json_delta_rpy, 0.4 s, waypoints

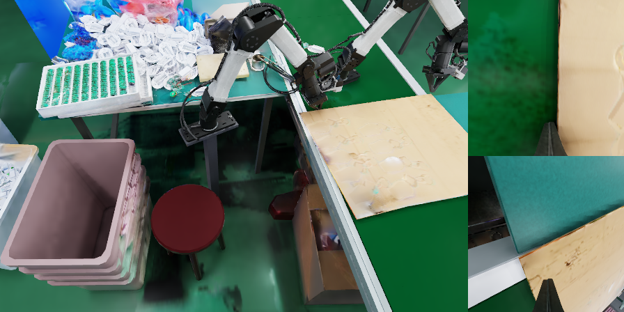R -252 -585 48, -45 21 -87, -79 35 50, 0. L -104 -125 14, -25 -41 -88, -96 25 15, 0. Camera -664 572 818, 51 -29 -81, -47 -88 2

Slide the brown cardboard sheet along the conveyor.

{"right": {"position": {"x": 0.6, "y": -0.5, "z": 0.3}, "rotation": {"roll": -0.1, "pitch": -0.3, "yaw": -0.1}}, "left": {"position": {"x": -25.8, "y": 17.3, "z": 4.7}, "rotation": {"roll": 0.8, "pitch": 0.6, "yaw": -0.2}}}
